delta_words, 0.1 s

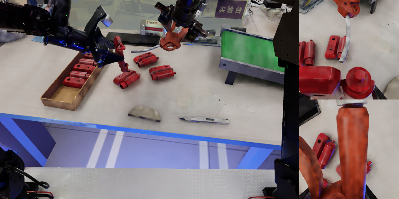R 74 323 586, -11 88 47, 82 35 -45, 53. L -104 330 511, 79 53 31, 37 0 -93, 67. Camera 491, -2 73 69, 100 2 0

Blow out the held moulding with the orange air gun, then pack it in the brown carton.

R right 22 away 8 ccw 1 close 41 L close 40
